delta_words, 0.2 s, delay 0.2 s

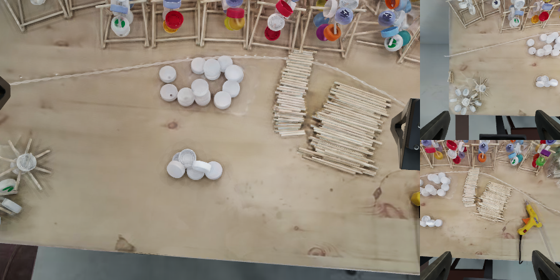R 251 406 146, -1 87 49, 100 4 -4, 90. L -270 384 183, 1 88 47, 100 2 -7, 94. Camera 699, 0 95 31, 100 0 0

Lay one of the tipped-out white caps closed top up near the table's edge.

R left 49 down 34 away 4 tipaway 10 cw 5 tipleft 3 close 12
